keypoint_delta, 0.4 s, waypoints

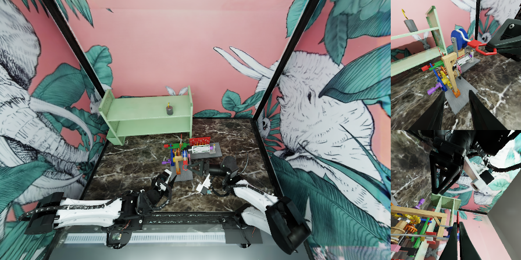R -12 653 299, -100 -2 7, 0 -98 -21, 3. L -105 707 282, 45 23 86, 86 15 -49, 41. Camera 891, 2 77 63, 100 -2 0

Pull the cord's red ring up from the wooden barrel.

R501517501500498503500507504 L500500500496500502504501498
